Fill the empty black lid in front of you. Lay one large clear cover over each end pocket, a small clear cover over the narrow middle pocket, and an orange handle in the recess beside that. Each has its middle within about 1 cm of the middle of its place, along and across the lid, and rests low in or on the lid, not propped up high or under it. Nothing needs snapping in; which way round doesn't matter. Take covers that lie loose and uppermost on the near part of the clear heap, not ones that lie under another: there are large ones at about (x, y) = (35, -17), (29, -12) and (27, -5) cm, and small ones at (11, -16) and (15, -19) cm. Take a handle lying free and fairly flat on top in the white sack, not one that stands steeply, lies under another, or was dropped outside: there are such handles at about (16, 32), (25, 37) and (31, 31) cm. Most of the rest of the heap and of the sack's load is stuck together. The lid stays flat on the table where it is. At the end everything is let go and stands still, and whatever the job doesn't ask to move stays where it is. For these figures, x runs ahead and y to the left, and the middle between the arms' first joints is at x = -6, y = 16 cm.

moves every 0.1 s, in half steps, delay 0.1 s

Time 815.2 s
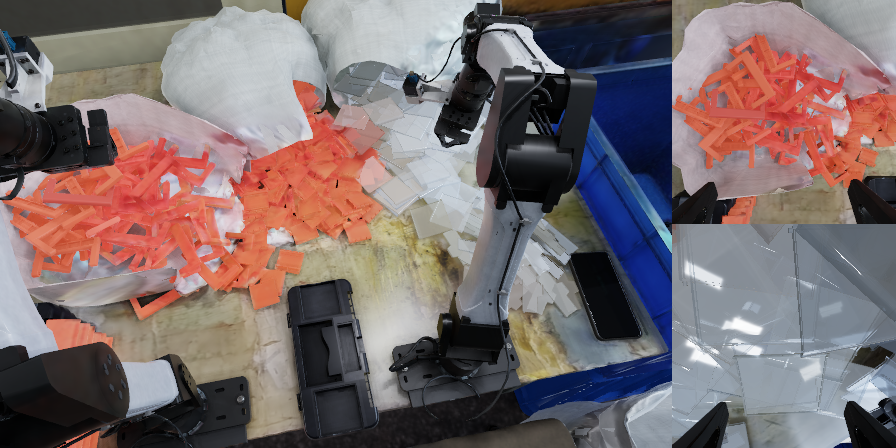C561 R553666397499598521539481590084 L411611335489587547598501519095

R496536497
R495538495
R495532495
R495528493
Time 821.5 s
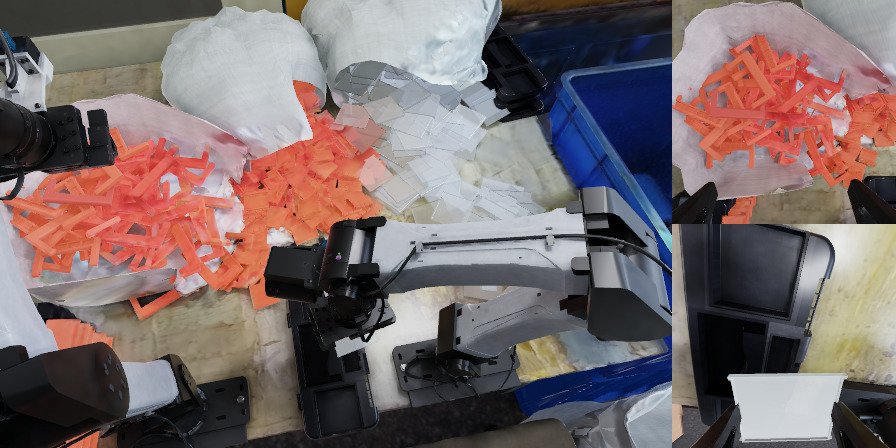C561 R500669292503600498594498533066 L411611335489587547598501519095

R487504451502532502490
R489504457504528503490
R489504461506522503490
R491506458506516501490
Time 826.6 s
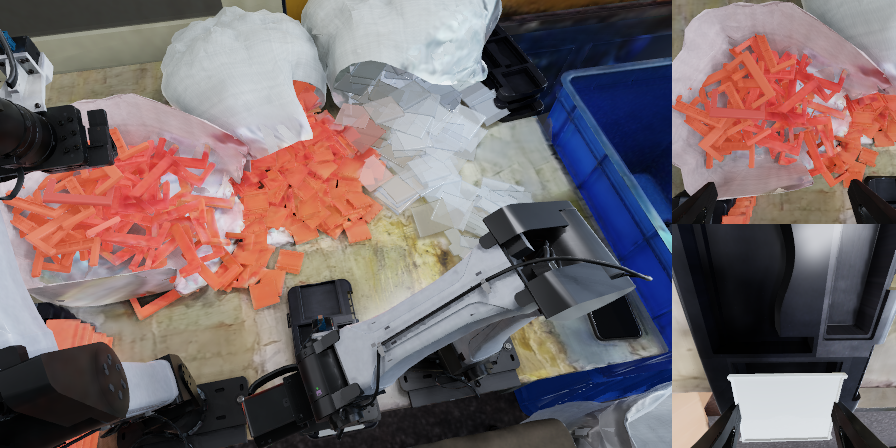C561 R495680268503600499598497518066 L411611335489587547598501519095

hold
R502500500500500500517 L507514505493512505460
R502500500498500500517 L512528512486526510460
R500474510498500500512 L517540517479538515461
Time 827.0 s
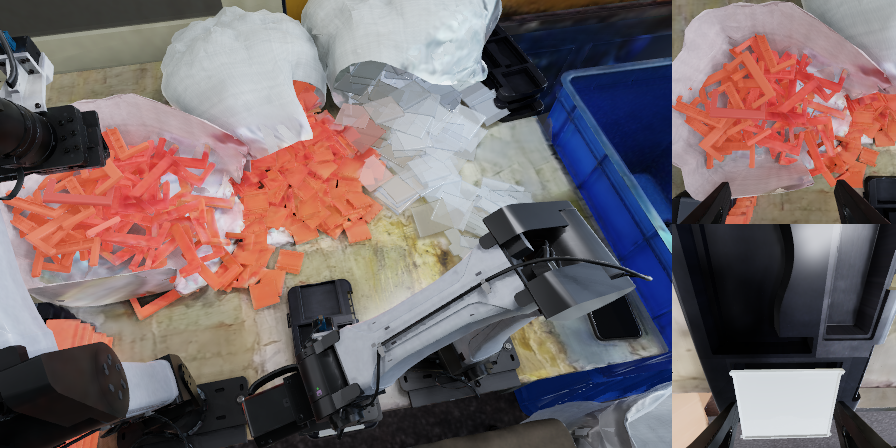C561 R496680268503600499598497517075 L411612335489588547598502517065

R499448518 L519550520475544516481
R501432539 L519552520475546516491
R500426557 L518550515477548516500
R511442573500494500500 L520548516477548516500
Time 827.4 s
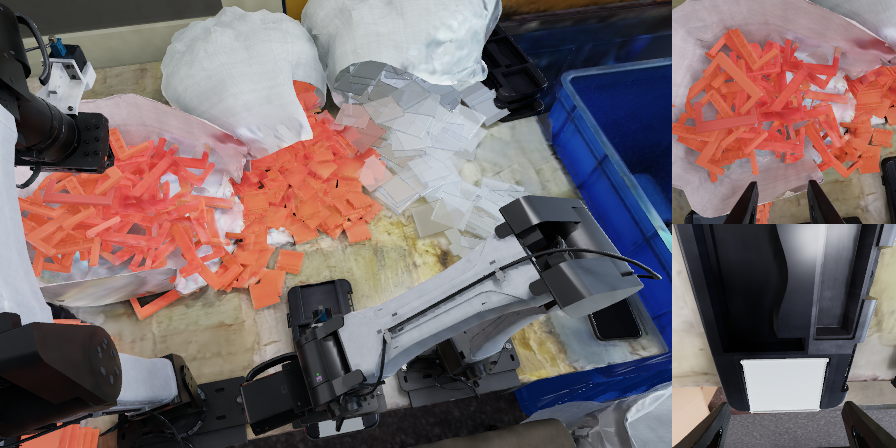C561 R495675271502600498599498516081 L414618339493592539600509497037

R520456579503490496500 L520548516477550516500
R524464582503486496500 L519550518477552514500
R524468584504484499500 L518552515477552512500
R523470585506484501500 L518550515478552510500
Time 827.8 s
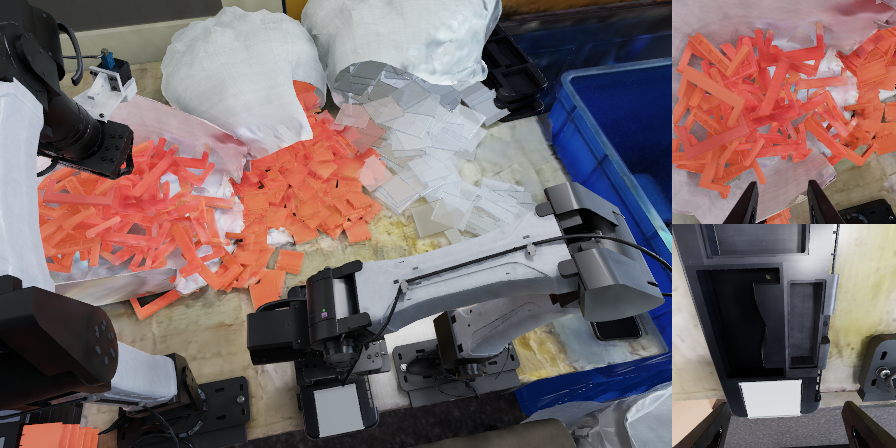C561 R497669284503600498599497514081 L417625342495595530595514472037

R523472585506482503500 L520548516478552510500
R527476586506482501500 L521548516478552508500
R529480587506480501500 L520550516479554506500
R530480583506480501500 L520550514479554504500
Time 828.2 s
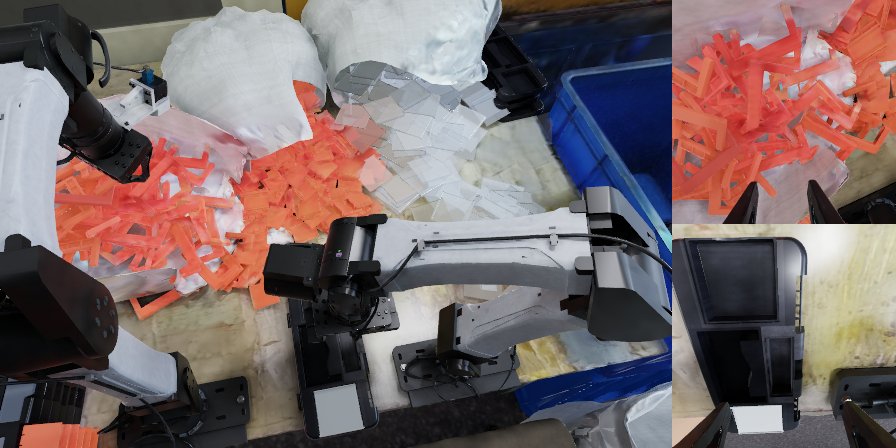C561 R501667297503600500599498515081 L420632345497598521585513449037

R530480583506478501500 L520548514479554504500
R532480583506478503500 L522548514479554502500
R529480585508478503500 L522548514480556500500
R527478584509480504500 L520546512480556498500
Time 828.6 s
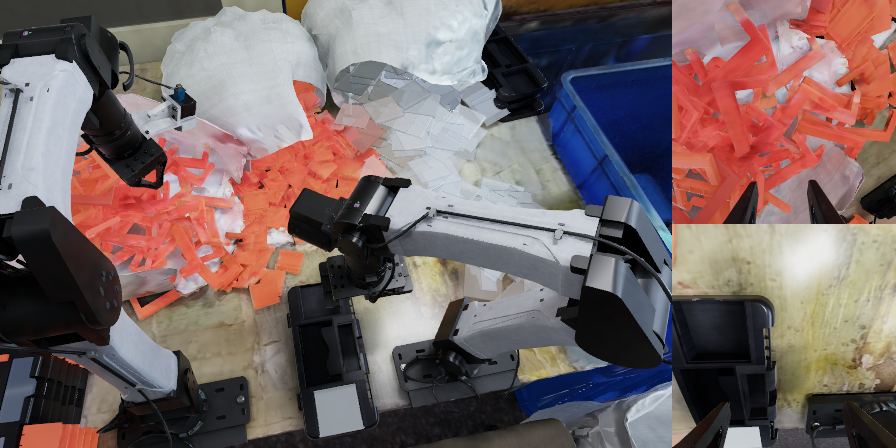C561 R508666312504600500598496518081 L423641348500600509567507426037

R525476586509478504500 L522544512482556499500
R527476588509480506500 L522540512483556495500
R526480590509480504500 L522540514485556495500
R528480590509480504500 L522550514487548494500
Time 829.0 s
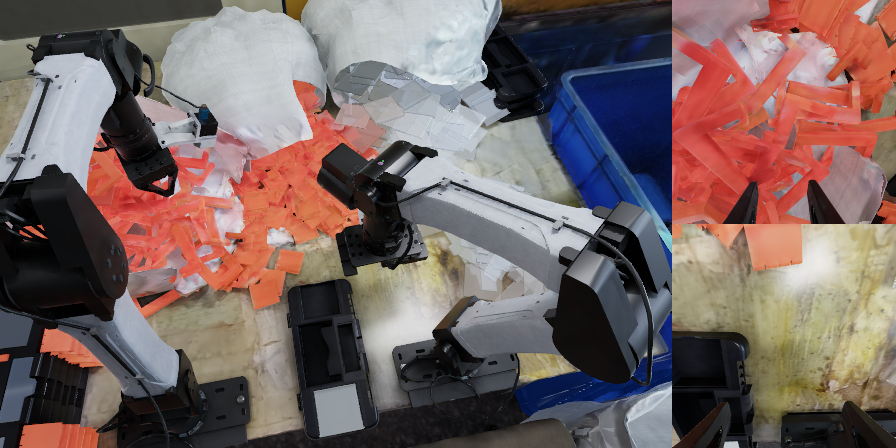C561 R513665323503600502598497520081 L424648350502600501549500413037

R526480590509480504500 L523560510487540494500
R528480592511480506500 L520544504491528494500
R530480593511480506500 L517530497493518495500
R532480593511482504500 L513514494495510495500
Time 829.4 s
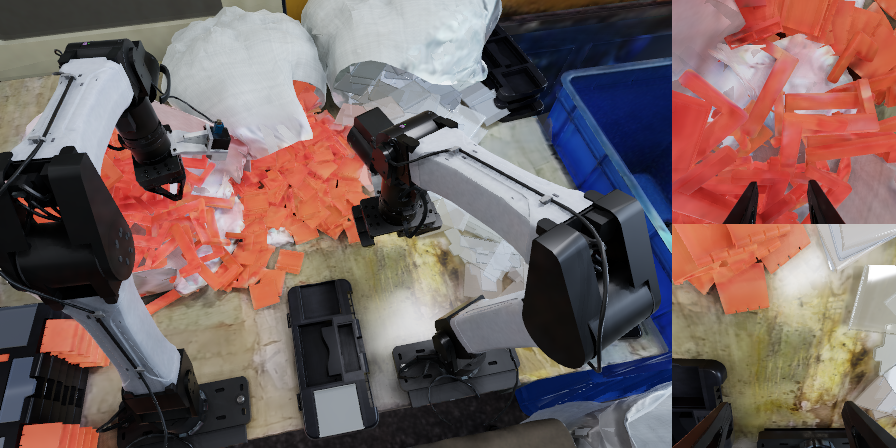C561 R519664335503600503597497524081 L426655353502600497534496406037

R532480593511482504500 L512510492495508495500
R532480593511482504500 L512510490493506495500
R534480592513484504500 L512508488493506495500
R536482594513484506500 L512508490493504495500
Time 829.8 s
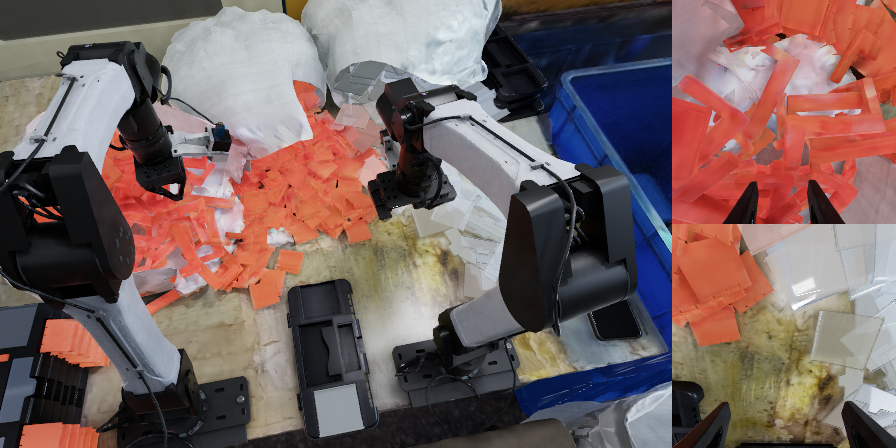C561 R527663349503600505596496528081 L426655353503600498531497405037

R536484592511484506500 L510508490493502495500
R536486594511486506500 L508506489492500497500
R536488592511486504500 L504504491
R522488567511488506500 L501500494
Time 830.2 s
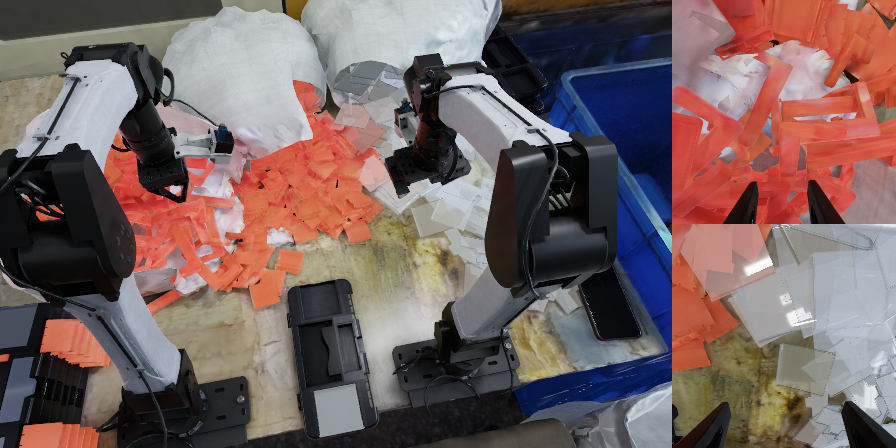C561 R535663361503600507595495531081 L428656352504600495529494405037

R520492560511488506500
R518494556509490506500
R520494560509492506500
R515494551509494506500
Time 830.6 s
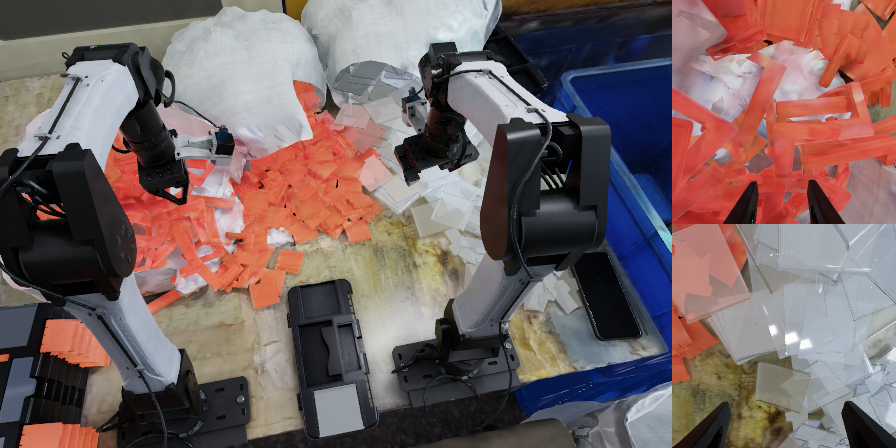C561 R538664366503600508594495534081 L428656352505600494529493405037

R511496543509494506500
R507500538509496506500
R508502536507496505500
R506502536507498505500
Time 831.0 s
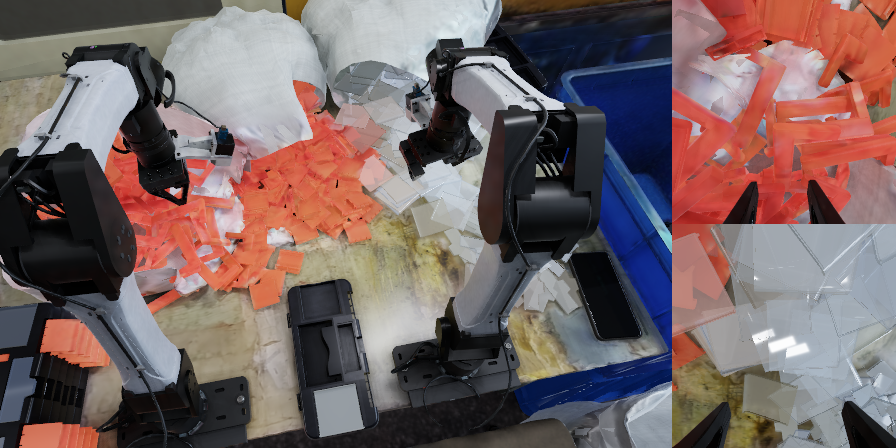C561 R540665370503600508594495535081 L428656352505600494529492405037

R506500536509498506500
R506498534509498506500
R506500534509498506500
R505498531509498506500
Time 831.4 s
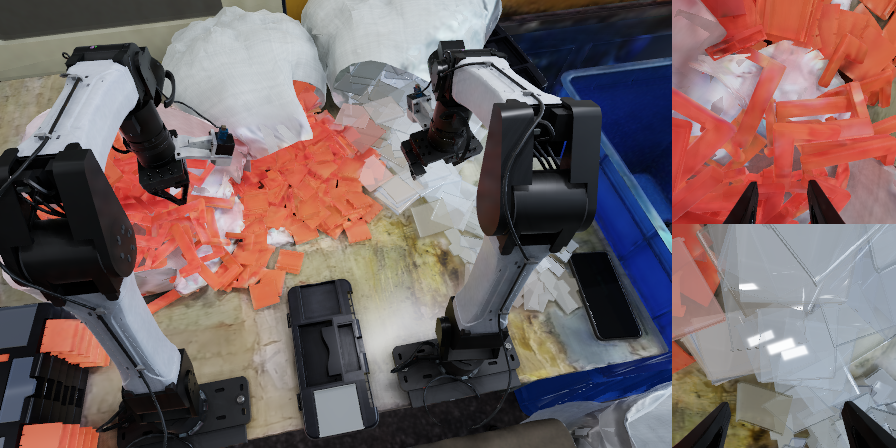C561 R542668372503600508594495535081 L428656352505600494529492405037

R503494529509498508500
R502490525507498507500
R500490522507498505500
R498490522507498505500
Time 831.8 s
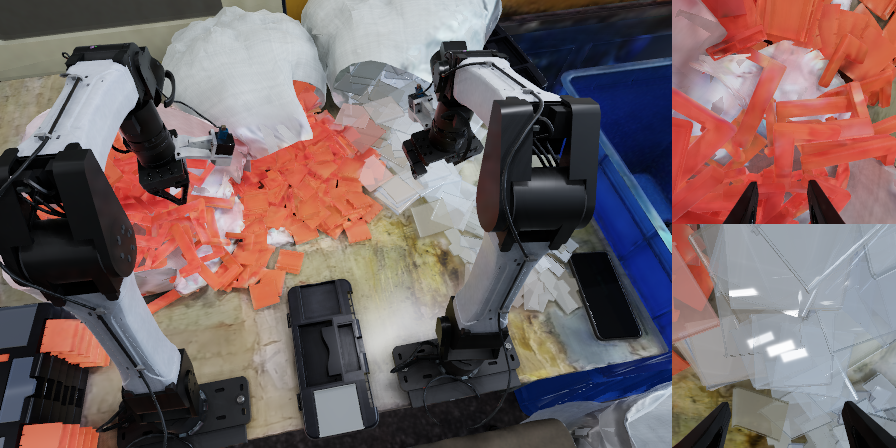C561 R542668373502600509593495535081 L428656352505600494529493405037

R498490520507498505500
R499490518505498505500
R500494512
R499498506
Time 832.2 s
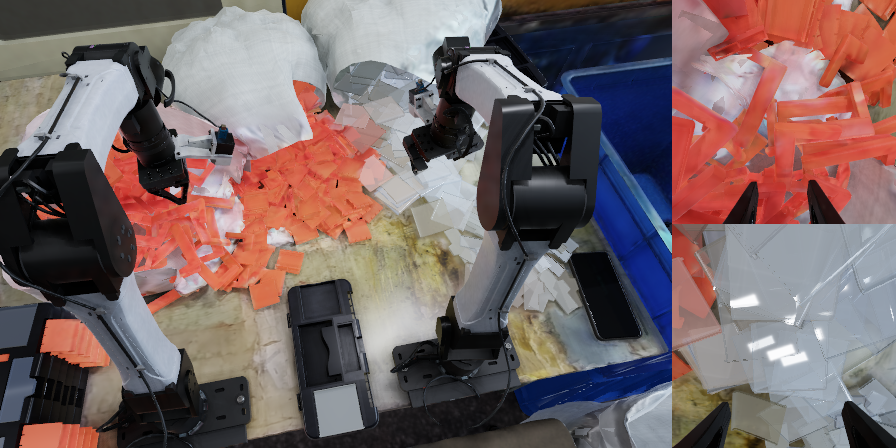C561 R542667375500599511593496536081 L428656352505600494529493405037

hold
hold
hold
hold
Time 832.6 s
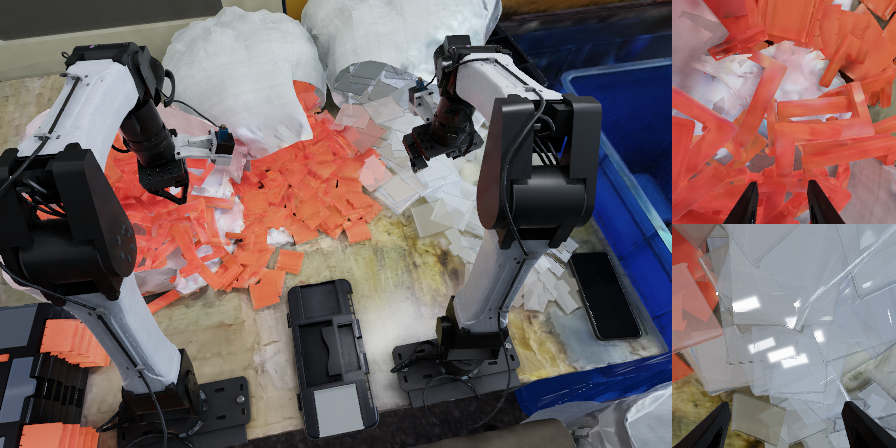C561 R542667376499599511593496536081 L428656352505600494529493405037

R504514501 L500514498
R506526503 L503526496
R504526503 L503526496
R504532499 L503530494
R503532494 L502526498
R503532492 L503528496
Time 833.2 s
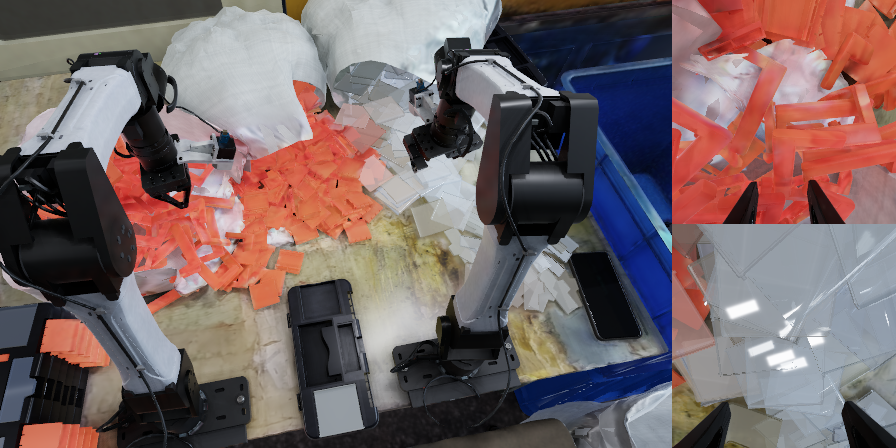C561 R542670377499599513593496536081 L428659351505600493530492405037

R504532491 L502524498
R502530490 L502522500
R502528490 L502522498
R500526490 L502520498
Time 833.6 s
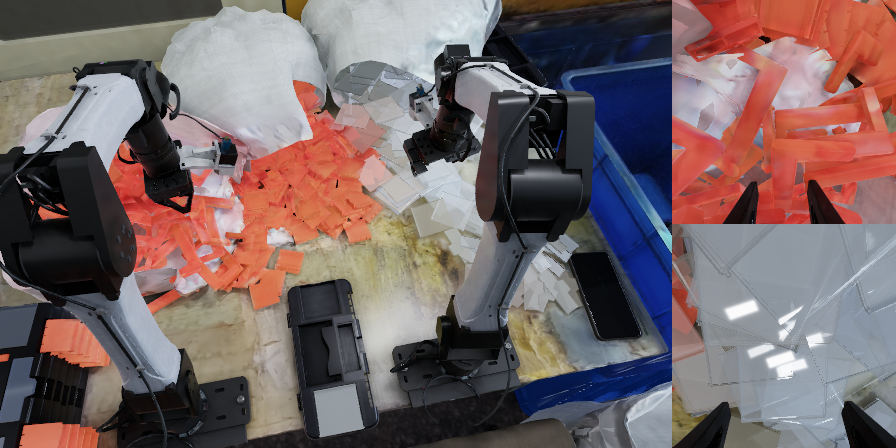C561 R543673377499599513593496536081 L428663351505600493530492405037

R500526490 L505520497
R500520490 L504514499
R500518488 L503512496
R500514488 L503508496
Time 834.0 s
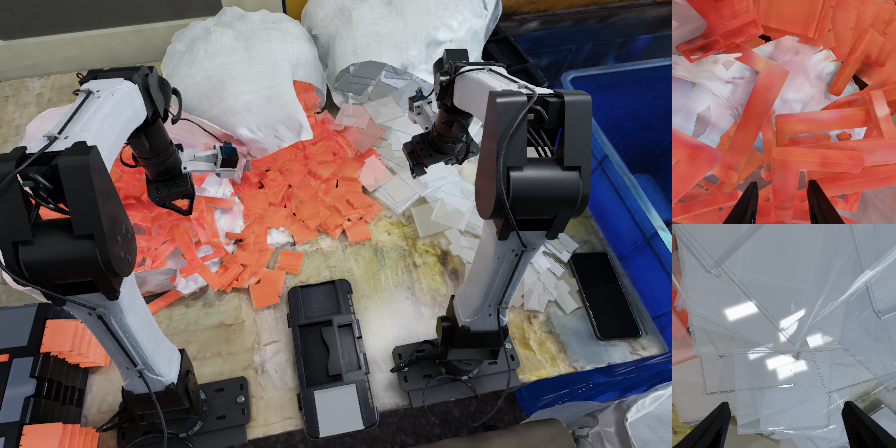C561 R543675378499599513593496536081 L428665351505600494530493405037

R500512488 L503508496
R501512486 L503506494
R501512486 L503506494
R500510488 L503504496
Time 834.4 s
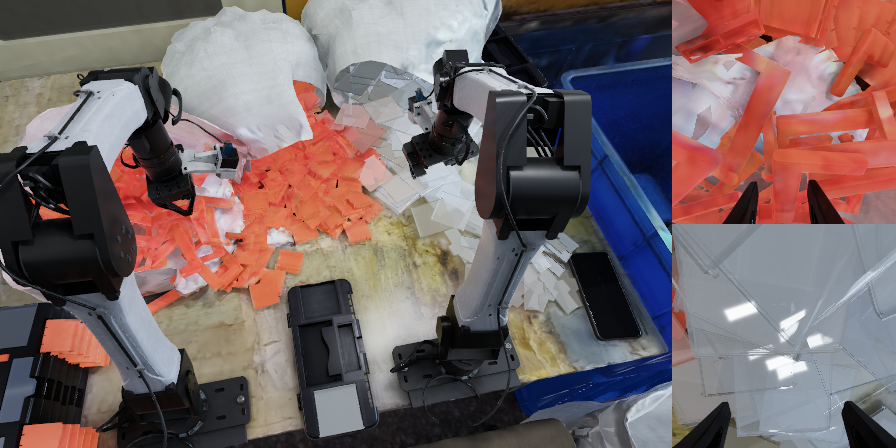C561 R543675378499599513593496536081 L428665351505600494530493405037

R500508490
R500508490 L502498500
R500508490 L502496500
R500508490 L502496500
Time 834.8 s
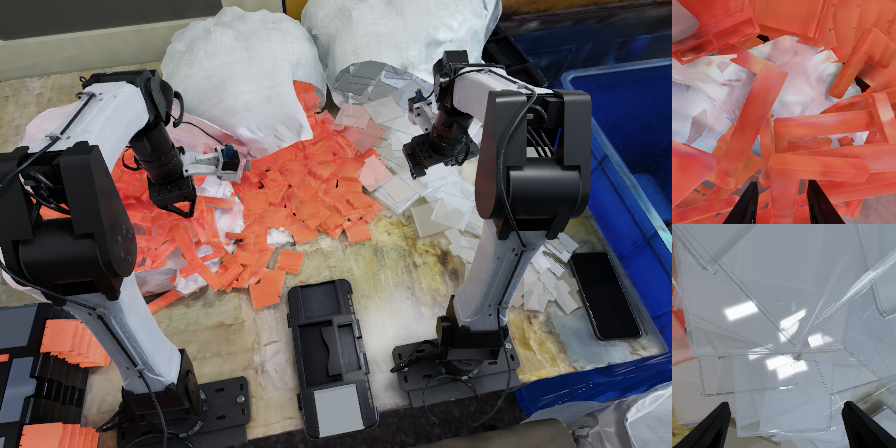C561 R543675378500599513593496536081 L428666351505600493530492405037

R500508490 L500496500
R500508490 L500496500
R500508490 L500496500
R500508490 L500496500
R500508490 L500496500
R500508490 L500496500
R500508490
R500508490
R500508490
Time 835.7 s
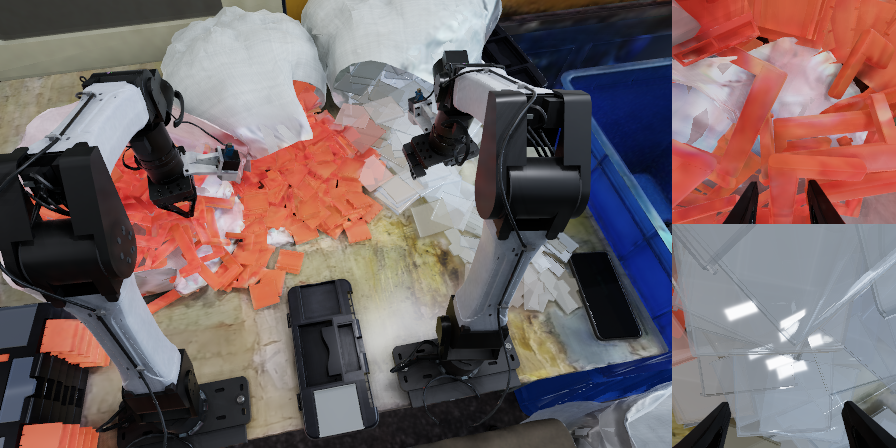C561 R543675378500599513593496536081 L428666351505600494530493405037

R500508490
R500508490496500499476 L500500500500500500474
R500508490496500499476 L500500500500500500474
R498508489496500501487 L500500500500500500486
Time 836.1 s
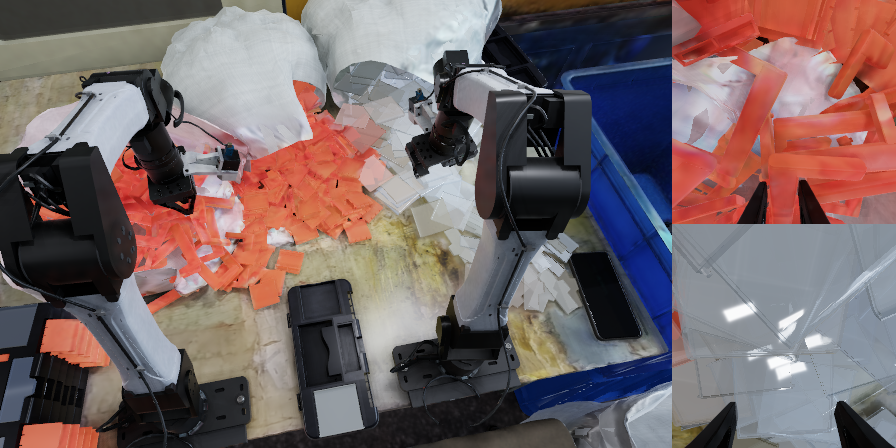C561 R543675378500599513593495536068 L428666351505600494530493405021

R500506490496500499492 L500500500500500500493
R500506490496500499492 L500500500500500500493
R500506490496500499492 L500500500500500500493
R500506490
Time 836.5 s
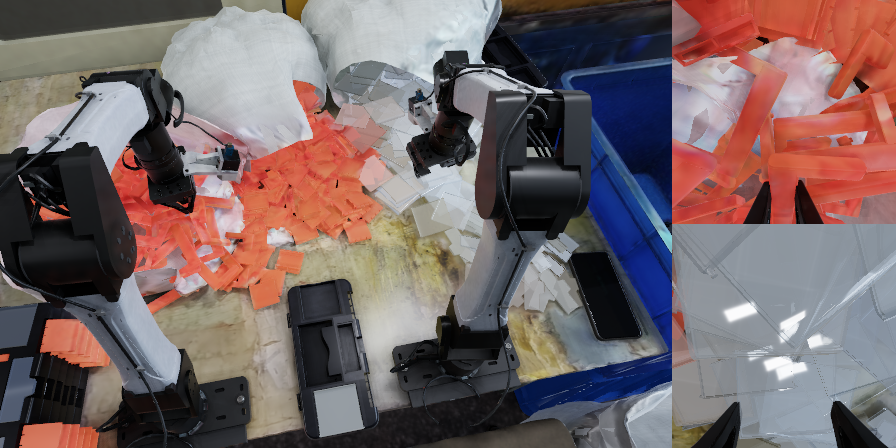C561 R543675378499599513593496536065 L428666351505600494530493405018

R500506490
R500506490
R500506490
R500506490
R500506490
R500506490
R500506490
R505490474 L501476494
R510476457 L502452490
R501458437 L507436471
R497442428 L512426457500498500490
R483436428501502496500 L519442442498482500490
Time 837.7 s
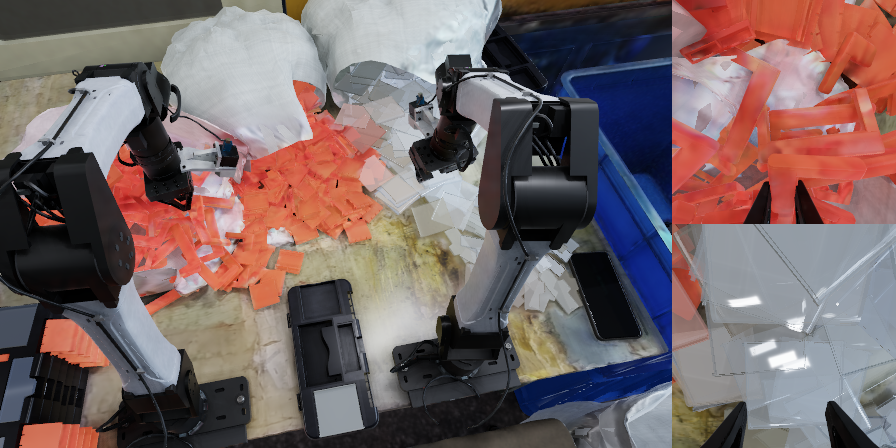C561 R542674372498599511593498537058 L429660350504600496530495405018

R500500500500500500500 L500500500500500500490
R500500500 L500500500500500500490
R504508511 L496512509
R501484508506500499500 L497504506
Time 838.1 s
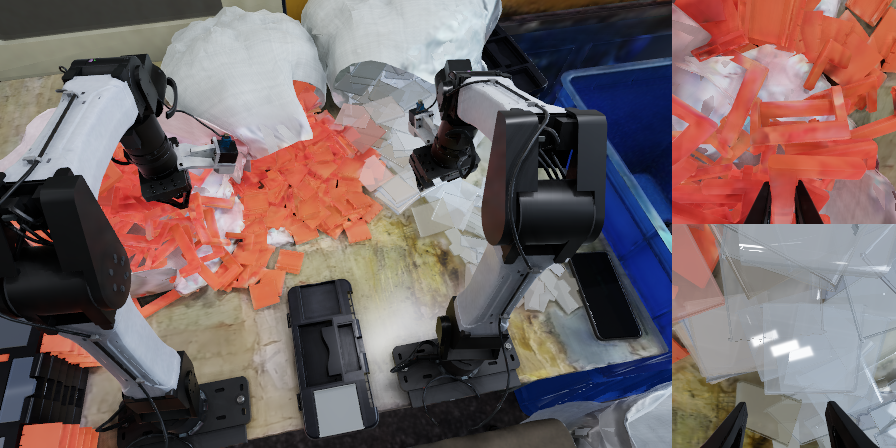C561 R542673367498600507593499537058 L430655347504600499532498405018

R500476510508500499500 L497504504
R500476510508500499500 L497504504
R504468513510500500522 L497504504
R507460518511500498522 L497504504
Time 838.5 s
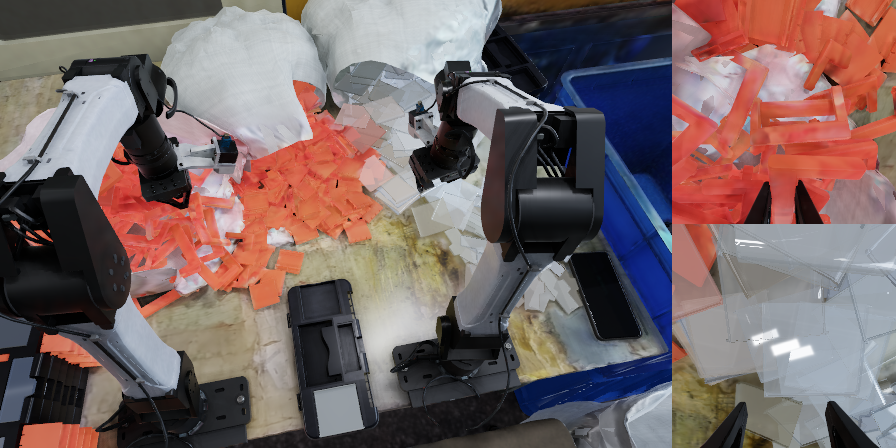C561 R542673367498600508593499537067 L430655347504600499532498405018

R511460528511500498513 L497504504
R514464537511500498500 L497504504
R513480541511500498500 L497504504
R510496534506500499500 L497504504
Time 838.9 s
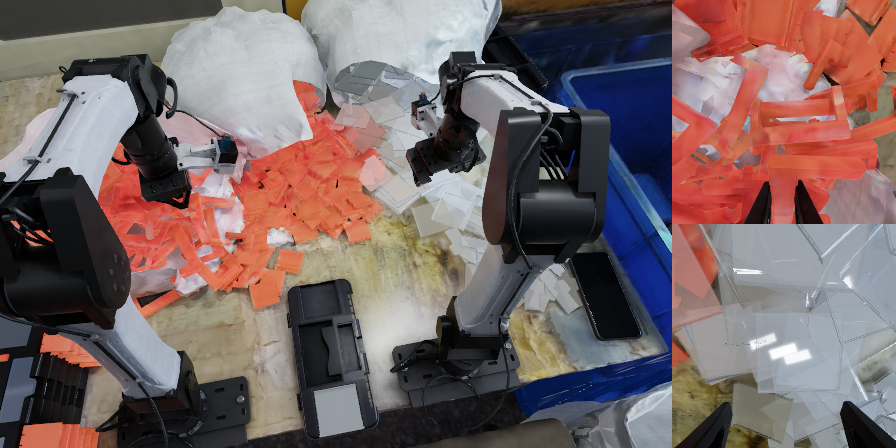C561 R543670370498599512593497536079 L430655347504600499531498405018

R507506528 L499504504
R505508527506500499500 L499502504
R503504527509500497500 L499500504
R503506527509500497500 L499498504
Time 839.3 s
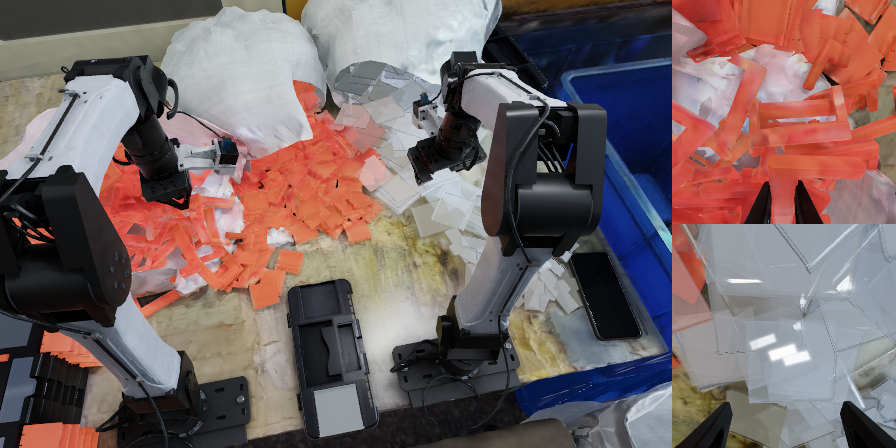C561 R544671372498599512593497536079 L430656347504600498531497405018

R502508521506500499500 L499498504
R501514514
R502516511
R503514507
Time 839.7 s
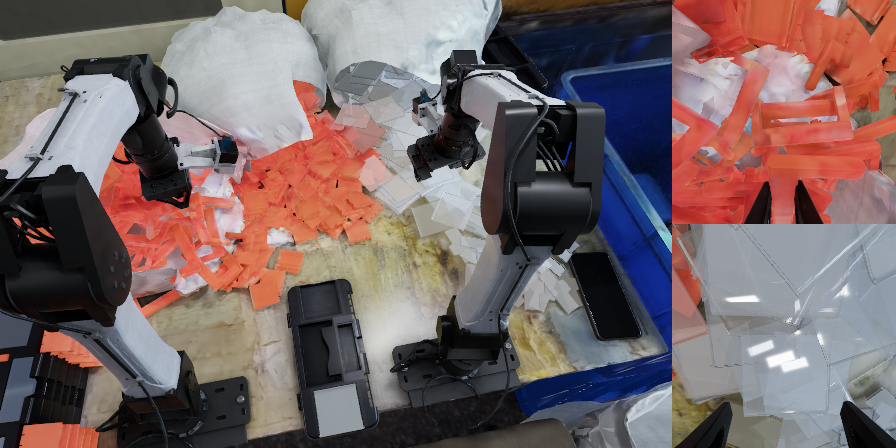C561 R544672374498599514593496536079 L430655347504600498531497405018

R503510507
R503504507
R503504507
R503504507
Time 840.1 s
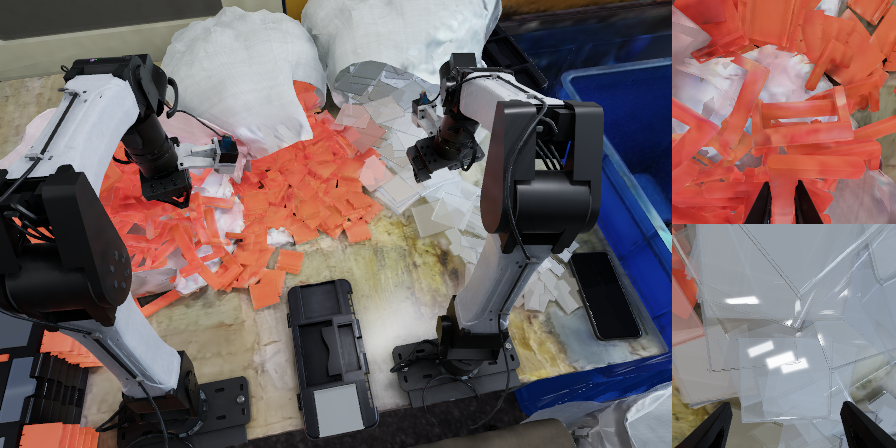C561 R544673374498599514593496536079 L430655347504600498531497405018

R501502504
hold
R502498502
hold
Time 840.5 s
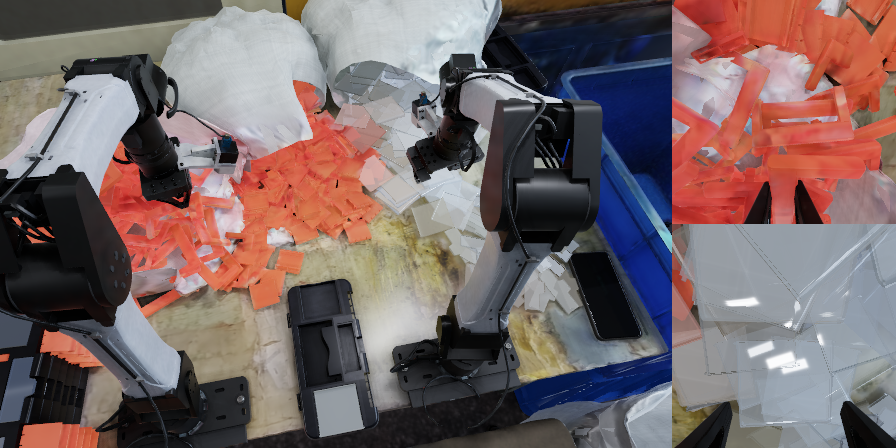C561 R544674374498599514593496536079 L430655347504600498531497405018

hold
R502504502
R502510500
R502510500
R501514496
R501516496
R501514496
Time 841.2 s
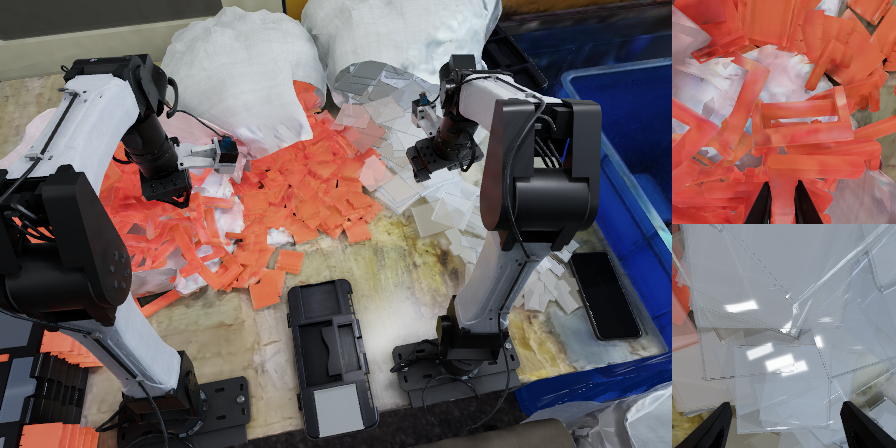C561 R544675375498599515593496536079 L430655347504600498531497405018

R501512496
R501508496
R501508496
R501508496
R501508496
R501508496
R501508496
R501508496
R501508496
R499510496
R497514495
R497514495500500498480
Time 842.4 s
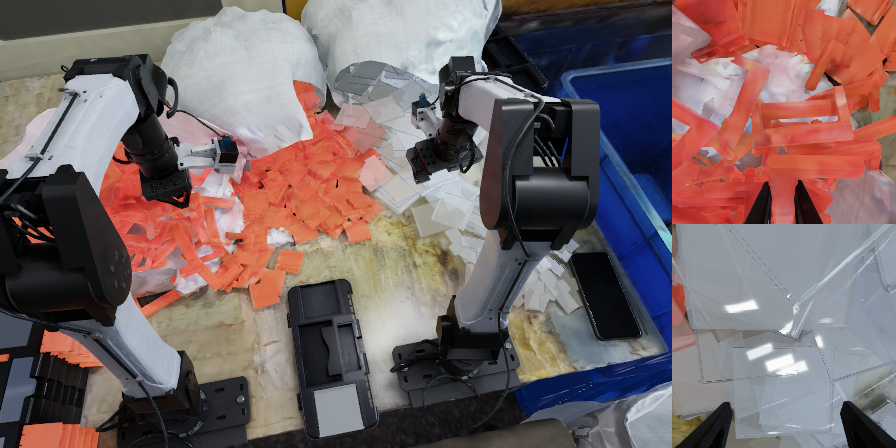C561 R544675375498599515593496536079 L430655347504600498531497405018

R497514495500500498480
R496512491498500502488
R494512489498500502493
R492512490498500502493
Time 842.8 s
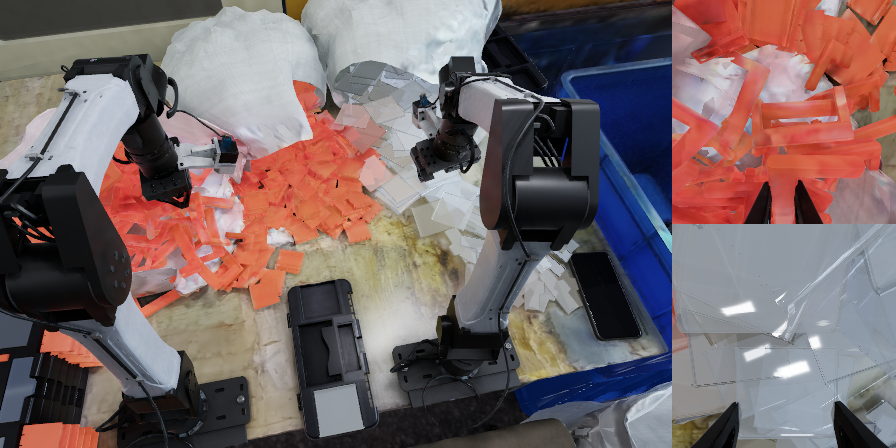C561 R545676376500599517593494536066 L430655347504600498531497405018

R492512490498500502493
R494512489
R494512489
R494512489
R492512488
R492512488
R492512488
R494512489
R494512489
R496506489
R496502487496500501504
R493500481
R490498476496500501490
R488496467
R488494463498500502504
R487494459
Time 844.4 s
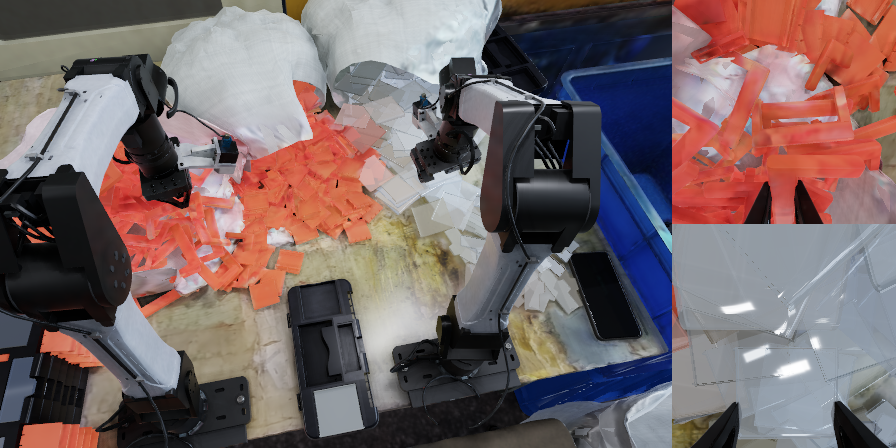C561 R545675374500598517593494536066 L430655347504600498531497405018

R485492459
R484486463
R482482462
R484472467496500501490
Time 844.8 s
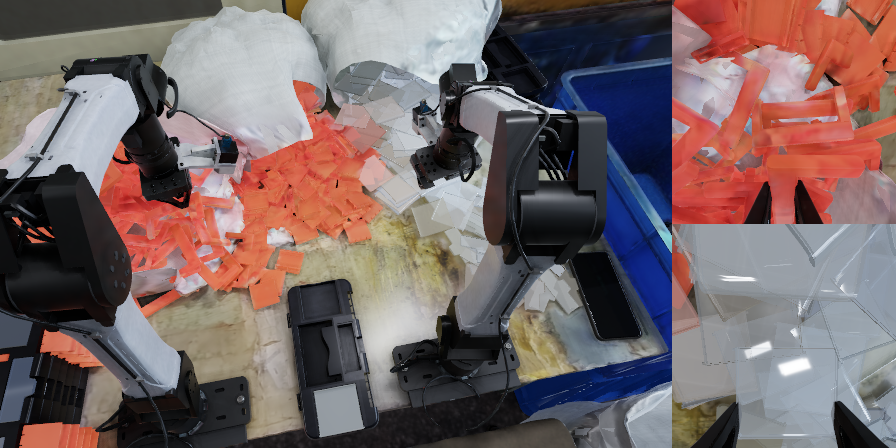C561 R544675371500599517593494536066 L430655347504600498531497405018

R483462471498500502504
R484450479
R484440485
R487446494504500501490
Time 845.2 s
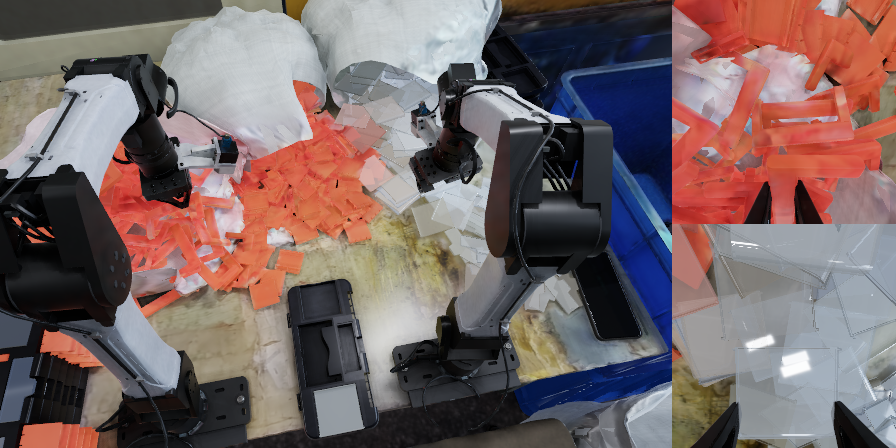C561 R543672367499599514593495536066 L430655347504600498531497405018

R489460496
R489474492502502500504
R489480494
R490480498
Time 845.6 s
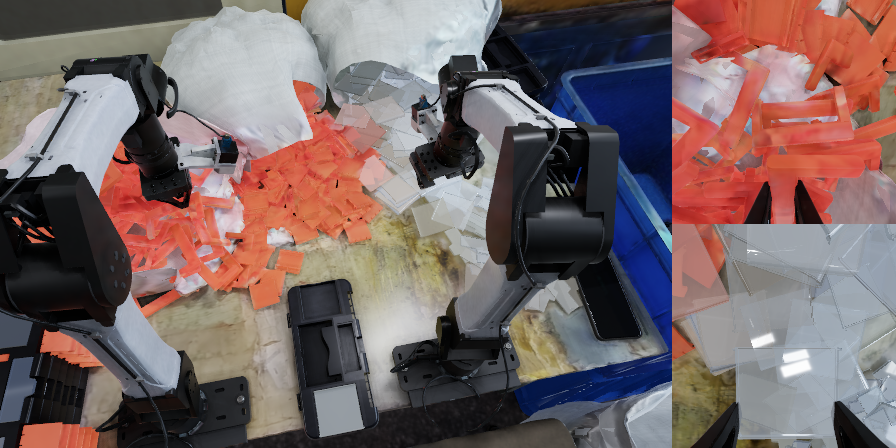C561 R542668366499599514593495536066 L430655347504600498531497405018

R492480501
R493480503
R495484503504500501490
R498492502502500500504
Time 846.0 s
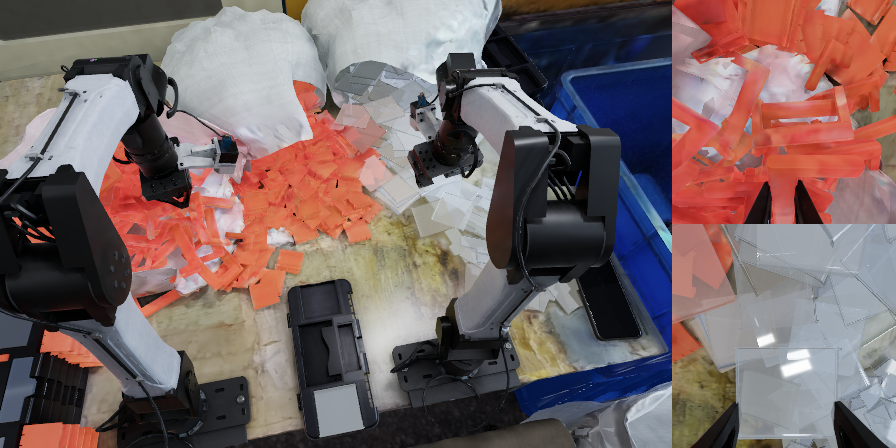C561 R541666366499599516593495536066 L430655347504600498531497405018

hold
hold
R500502500500500500490
hold
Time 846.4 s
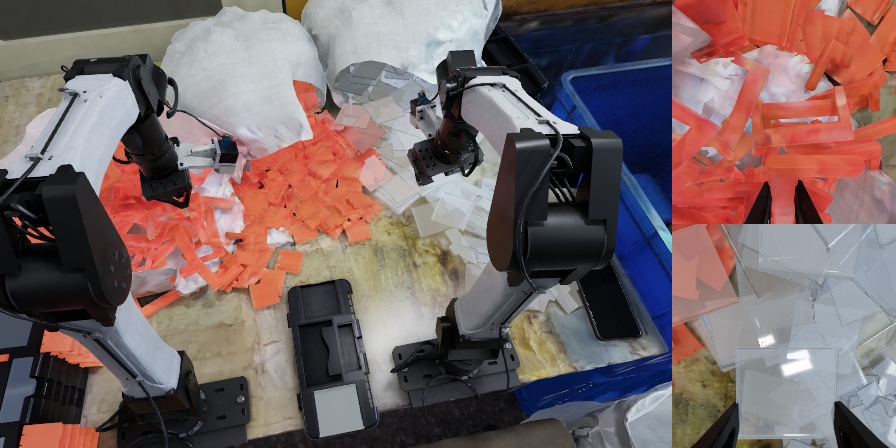C561 R541666366499599516593495536066 L430655347504600498531497405018

R487496481500500500504 L506490481500496500490
R475490461 L511480461500490498490
R460490440502502500500 L515480448499476496490
R454496427502506500500 L517478438499462494490
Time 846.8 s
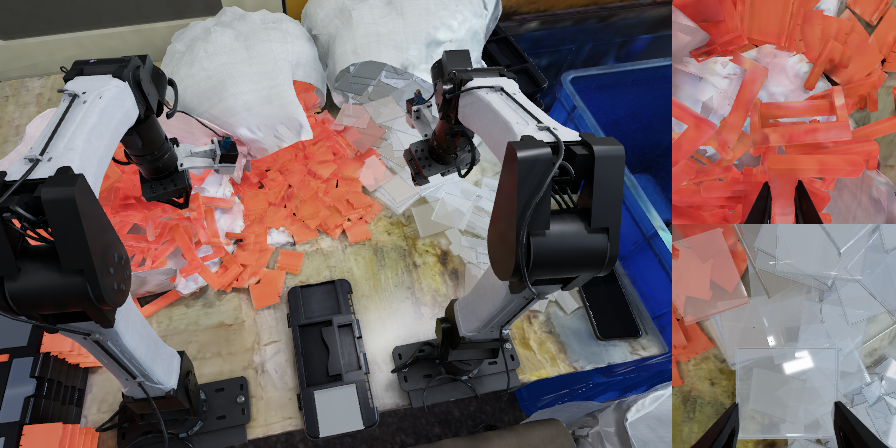C561 R537663363498598518593495537066 L430654345504600499534498406018

R455504425500510502500 L519484438495452493490
R454508427500514502500 L521492441494446491490
R456512431500516500500 L522498443492442490490
R454514431500516500500 L522500443492442490490
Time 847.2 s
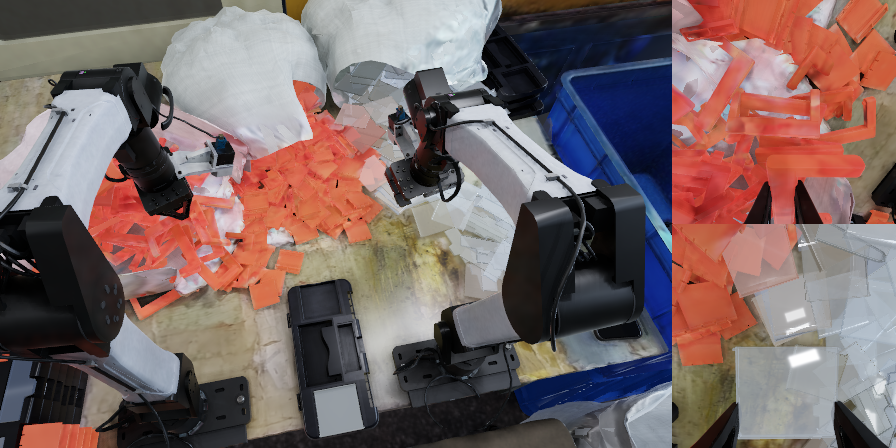C561 R527662351497598521593496536066 L432653338507600500554496416018

R455516435500518500500 L522500443494442491490
R457518435500518498490 L522500443494442491490
R456520437502520498504 L522500445494440491490
R458522438502520498500 L523500449494440491490
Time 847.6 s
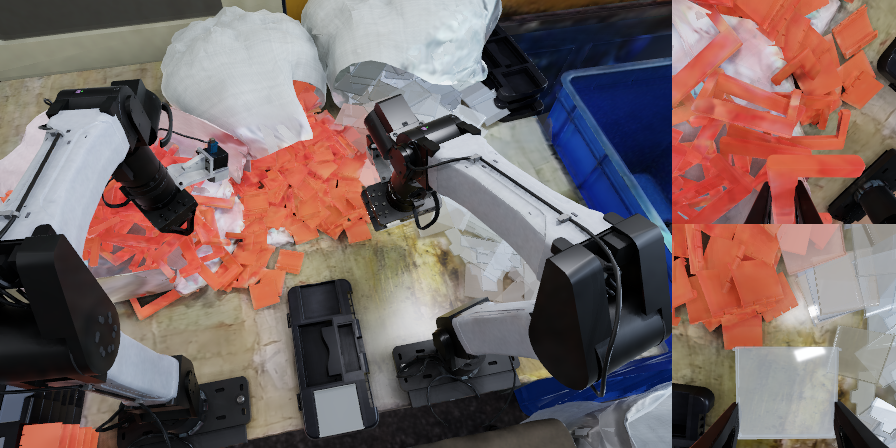C561 R518662342496597522594496534066 L434653332510599499572492431018

R460522442504522499500 L523504449492442490490
R461522444504524499500 L523506449492442490490
R461524446505524497490 L523506449492442490490
R461526448507524497504 L523506451492442490490
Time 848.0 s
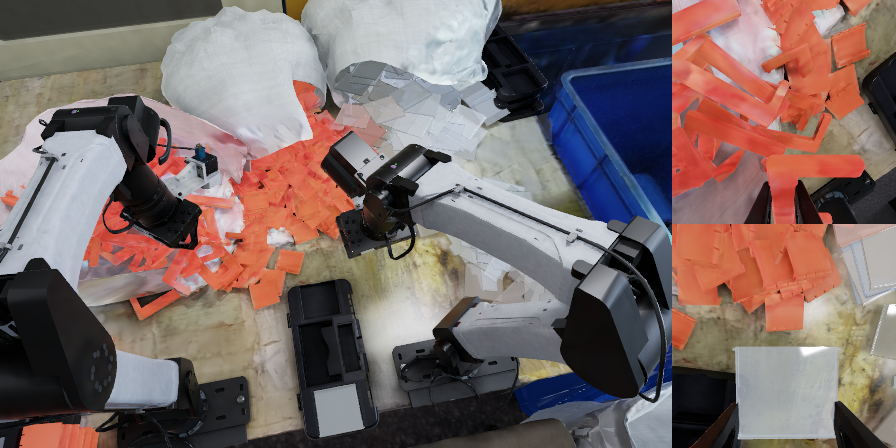C561 R507664330495597525595497531066 L437654324514599499589487456018

R460528450507524497500 L523508453492442490490
R462534452507524497500 L523510453490442490490
R461536456507524497500 L523510453490444490490
R461538458509524497490 L522510455489444492490
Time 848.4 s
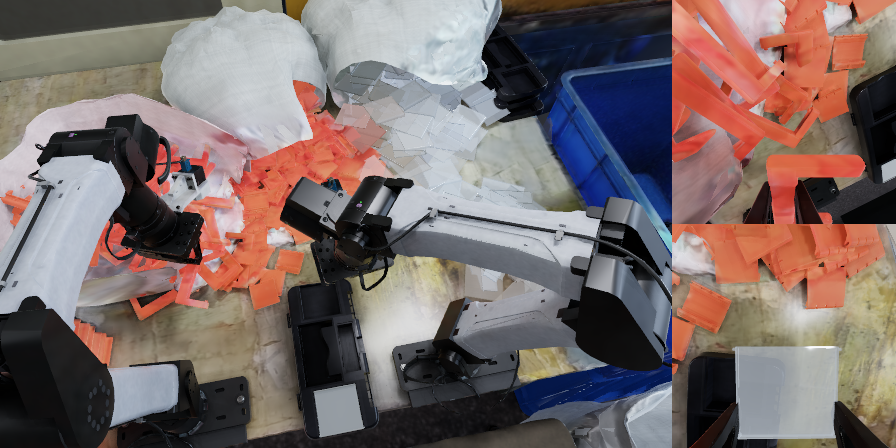C561 R498666320496596526596497528066 L439655318518598500597482481018

R476530477509522497504 L518506467491458492490
R479530484508520499500 L518506469491462494490
R480528488508516499500 L516508468491464494490
R476530486507510497500 L515510464491466494490
